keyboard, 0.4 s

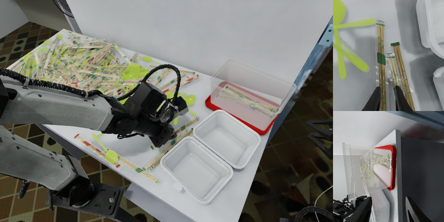R 353 511 284, -50 44 75, 37 89 -27, 49. L -41 553 323, 49 84 24, 51 -5 -86, 20. Camera 583, -8 80 59, 99 10 0

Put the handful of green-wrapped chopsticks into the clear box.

L> d1 r1 x1
